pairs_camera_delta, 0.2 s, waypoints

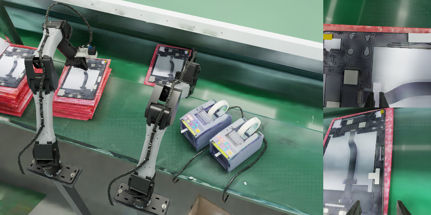R 102 -140 1526, -3 -28 96, 96 27 11, 43. L -348 -183 1481, 46 55 70, -9 81 -58, 8. Camera 1203, -1 -59 -81

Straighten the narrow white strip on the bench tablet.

R: position x=+0 y=+0 z=-1 rotation rx=+0.0 ry=-0.4 rz=-0.2 grip=+1 | L: position x=-4 y=+4 z=-5 rotation rx=-1.6 ry=+0.2 rz=-1.0 grip=-2
